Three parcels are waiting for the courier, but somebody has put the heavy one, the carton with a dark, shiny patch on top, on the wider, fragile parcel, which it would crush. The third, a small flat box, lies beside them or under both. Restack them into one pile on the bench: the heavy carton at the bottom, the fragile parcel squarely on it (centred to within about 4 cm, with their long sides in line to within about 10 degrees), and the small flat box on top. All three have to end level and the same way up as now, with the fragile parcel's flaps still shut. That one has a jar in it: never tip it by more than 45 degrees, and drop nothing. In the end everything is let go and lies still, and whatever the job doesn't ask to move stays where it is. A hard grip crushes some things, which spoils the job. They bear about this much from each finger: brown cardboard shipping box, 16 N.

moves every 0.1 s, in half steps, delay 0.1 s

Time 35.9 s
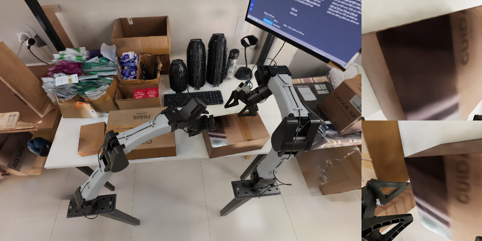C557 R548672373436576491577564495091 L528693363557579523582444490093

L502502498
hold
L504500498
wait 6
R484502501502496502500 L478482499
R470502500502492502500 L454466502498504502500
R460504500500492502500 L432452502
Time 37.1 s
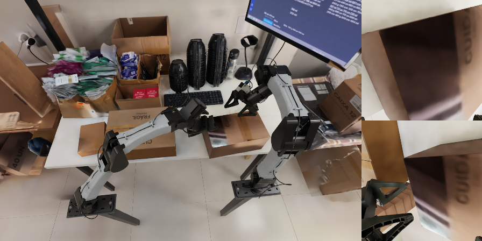C557 R547672373436577490577563495091 L527693362556580523583445490093

R456504504500492504500 L417448510498504500500
R456502506500492504500 L411458509496504502500
R456502506502492504500 L412476505494506506500
R454500506502492504500 L412494505492506508460
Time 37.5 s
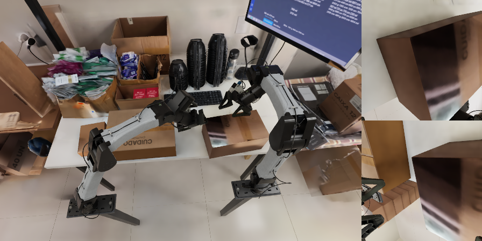C557 R540673373437576486577564500091 L512683365556580522583445490093

R454500504502492504500 L412502503492508508460
R454500504502492506500 L412502503492508506460
R456502504502492506500 L412498501492506504460
R454502502502492506500 L410496499494506504460
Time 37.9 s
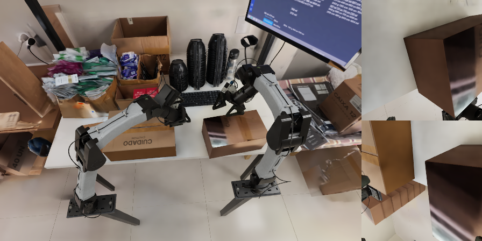C557 R533673373437576483576564505091 L498683368553583519585448491022

R454500502502492504500 L412498497494506504478
R454500502500492504500 L412500497494506504500
R454500504502494504500 L412504497494506504500
R454502504502494506500 L412506495494504502500
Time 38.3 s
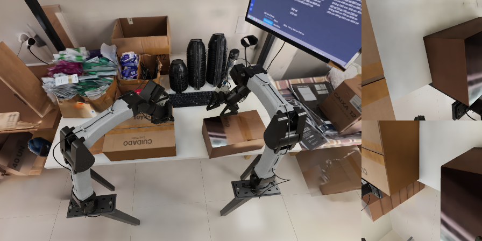C557 R527674373438576481576565509091 L485681369551584518586449492000

R454502500500494506500 L412508495494504502500
R454502500500492504500 L412508491494504502500
R454502500502492504500 L414510491494504502500
R454502500502492504500 L414512489494504502500
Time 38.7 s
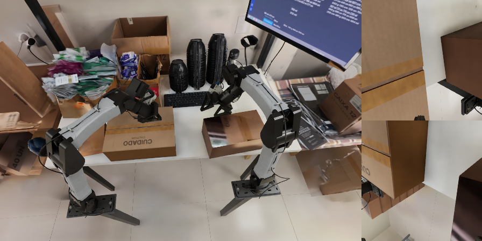C557 R520675373438575479575565513091 L469681370550585517587451494000

R454502500502494504500 L414512489494504502500
R454504500502494506500 L416512490494502502500
R454506500500494504500 L417512488
R454508498500494504500 L417514488496502502500
